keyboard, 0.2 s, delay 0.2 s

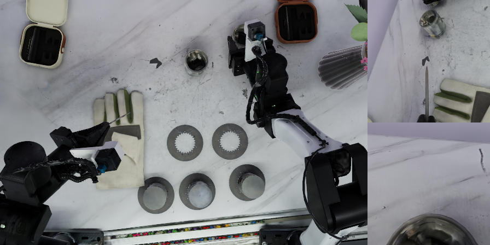R 168 823 259, -24 44 87, 96 1 26, 59. L -153 672 20, 56 55 62, 34 53 -78, 2. Camera 865, 2 100 5, 100 -2 0

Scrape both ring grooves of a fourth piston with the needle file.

R> a2 r10 s51 i2 e9 l1 x40 L> x2
